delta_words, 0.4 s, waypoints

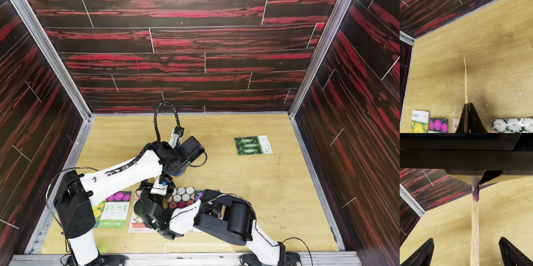R -169 736 399, -6 6 100, 91 42 3, 80. L -132 685 458, -31 65 69, 90 43 -1, 4. Camera 883, -1 77 63, 100 1 0

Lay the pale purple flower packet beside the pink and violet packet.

R right 2 down 13 away 10 cw 1 tipright 1 close 40 L right 0 tipaway 0 close 4
